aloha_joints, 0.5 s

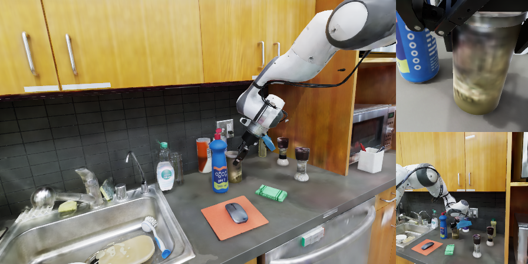R joints 10 33 -8 -103 60 146 -100, 714 89 98, 32 45 -83, 81 -58 0, 73. Camera -21 575 441, 90 -38 -21, -40 -91 -8
[0.171, 0.584, -0.143, -1.805, 1.039, 2.545, -1.737, 0.84]

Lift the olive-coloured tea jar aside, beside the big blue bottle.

[0.170, 0.578, -0.143, -1.813, 1.044, 2.546, -1.745, 1.00]
